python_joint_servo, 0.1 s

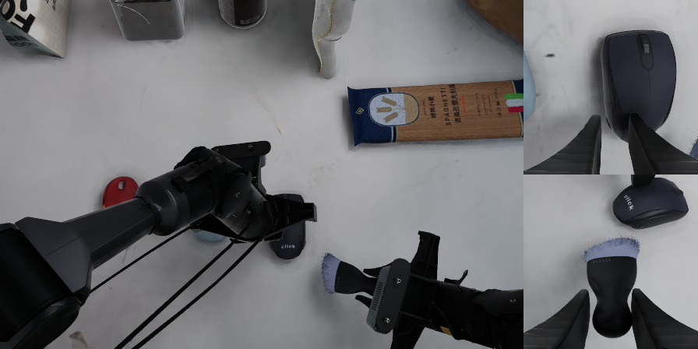R joints 14 73 -9 -94 -29 39, 165 -148 74, 29 57 -76, 95 -27 16, 28. L joints -48 114 -67 -18 40 -35, 242 -10 45, -2 -27 -96, 5 -96 27, 19. Camera 20 -10 987, 31 1 -95, 3 -100 0
right.servo_j([0.237, 1.272, -0.161, -1.643, -0.509, 0.687])
right.gripper.move(0.028)
left.servo_j([-0.840, 1.982, -1.176, -0.320, 0.694, -0.611])
left.gripper.move(0.019)

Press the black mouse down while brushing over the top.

right.gripper.move(0.000)
left.servo_j([-0.816, 1.967, -1.099, -0.487, 0.578, -0.424])
left.gripper.move(0.018)
